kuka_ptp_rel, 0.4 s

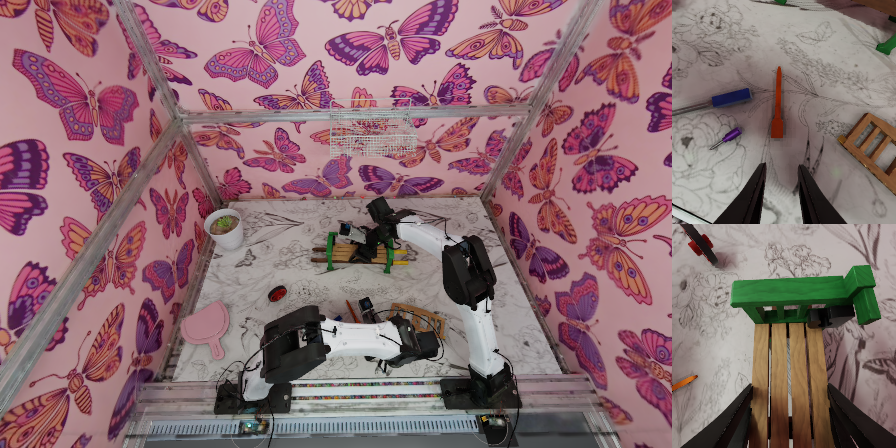R joints 28 129 104 -41 -32 -49, 420 18 76, 5 63 -77, 99 -10 -2, 66. L joints -80 116 82 -65 -34 -105, 149 -17 60, 53 20 -82, 38 -93 2, 33. Camera -125 71 887, 64 0 -77, -2 -100 -2

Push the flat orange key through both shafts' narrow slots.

R: GRIP(25.0)
L: PTP_REL {A1 -0.02, A2 -0.07, A3 -0.26, A4 0.26, A5 -0.03, A6 0.17}
L: GRIP(34.2)
